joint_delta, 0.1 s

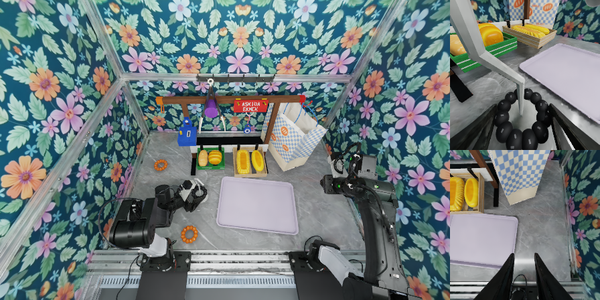R joints -13 55 69 -69 -9 -10, 232 -334 256, 56 1 -83, 0 -100 -1, 33. L joints 5 86 10 48 52 22, 276 196 69, 58 -74 -33, -78 -62 4, 75. Camera -127 72 901, 63 -1 -78, 0 -100 1

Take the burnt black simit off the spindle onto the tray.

R500500500500500500499 L510458523460522500496
